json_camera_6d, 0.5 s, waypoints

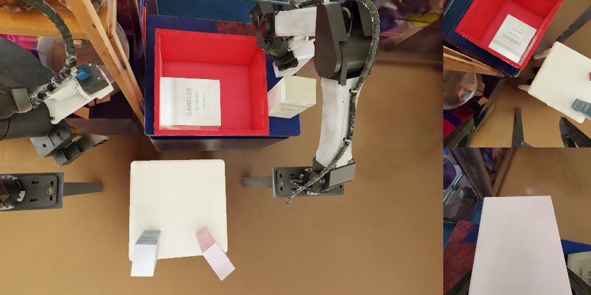R 241 -325 837, 62 -8 78, 24 97 -9, 83. L -234 -54 422, 25 -13 96, 52 85 -2, 93. Camera 1257, 18 -14 -97
{"right": {"position": [0.241, -0.325, 0.837], "rotation": [0.752, -0.239, -0.615, 0.236, 0.968, -0.087], "gripper": 0.083}, "left": {"position": [-0.234, -0.054, 0.422], "rotation": [0.816, -0.505, -0.282, 0.520, 0.854, -0.025], "gripper": 0.093}}

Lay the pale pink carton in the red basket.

{"right": {"position": [0.241, -0.326, 0.840], "rotation": [0.751, -0.245, -0.613, 0.244, 0.966, -0.088], "gripper": 0.072}, "left": {"position": [-0.235, -0.053, 0.421], "rotation": [0.816, -0.508, -0.276, 0.521, 0.853, -0.028], "gripper": 0.093}}
